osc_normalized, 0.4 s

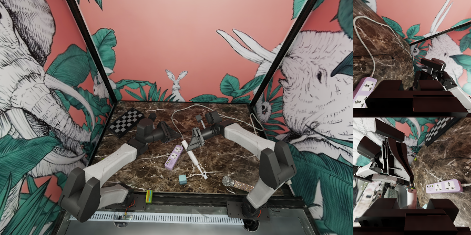R 223 1 187, -26 89 -37, 53 -18 -83, 21. L 280 57 220, 57 -78 -26, -14 -41 90, 6. Camera -134 48 852, 65 4 -76, 7 -100 1

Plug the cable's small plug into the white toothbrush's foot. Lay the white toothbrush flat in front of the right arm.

[0.000, 0.000, 0.000, 0.000, 0.000, 0.000, 1.00, 0.000, 0.002, 0.000, 0.000, 0.000, 0.000, 1.00]
